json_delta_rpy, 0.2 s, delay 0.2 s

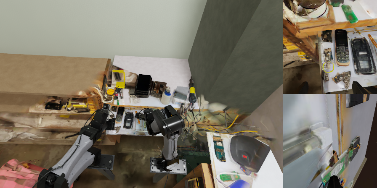R 342 -119 15, 76 -9 -64, 64 -10 77, 0. L 229 164 131, 66 -7 -75, -11 -99 0, 70. Camera -174 -40 1029, 56 1 -83, 6 -100 3

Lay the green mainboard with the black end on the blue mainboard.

{"right": {"position": {"x": 1.4, "y": 1.3, "z": 2.4}, "rotation": {"roll": 0.3, "pitch": -0.4, "yaw": 0.4}}}
